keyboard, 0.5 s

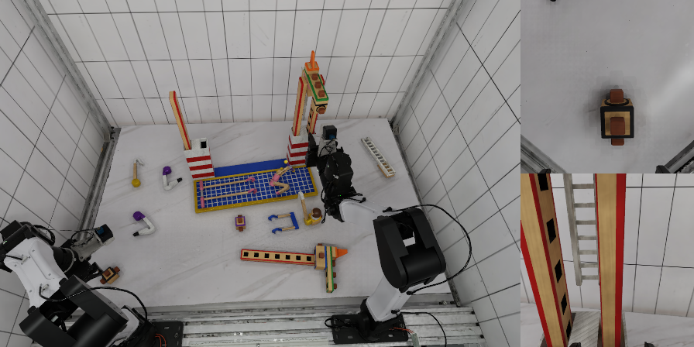R 172 711 608, -15 2 99, 99 0 15, 37. L -451 823 249, 14 97 20, 72 4 -70, 57. Camera 933, 0 83 55, 100 0 0

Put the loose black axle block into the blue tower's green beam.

L> a1 f18 w1 q1
